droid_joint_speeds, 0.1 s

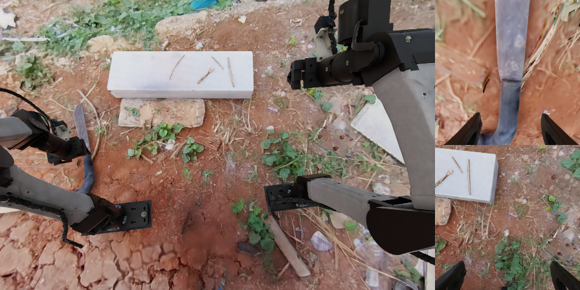R joints 1 71 76 -65 2 0, 294 -296 369, 49 -2 -87, 0 -100 3, 93. L joints 35 110 52 -30 -3 18, 237 471 78, -1 5 -100, 29 -95 -5, 64. Camera -6 -6 796, 30 -6 -95, -12 -99 3

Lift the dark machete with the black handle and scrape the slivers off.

[0.00, 0.00, 0.00, 0.00, 0.00, 0.00, 0.00, 0.01, 0.32, -0.06, 0.28, 0.00, 0.01, 0.32]
